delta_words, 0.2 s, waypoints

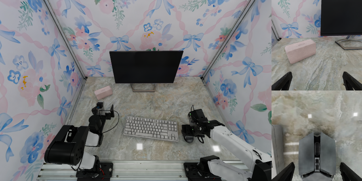R 353 762 258, 2 97 24, 100 0 -7, 81. L -208 682 411, 7 13 99, 100 -1 -7, 93. Camera 795, 0 78 63, 100 0 0

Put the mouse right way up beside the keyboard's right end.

R left 1 up 46 near 3 tipaway 0 open 1 L right 0
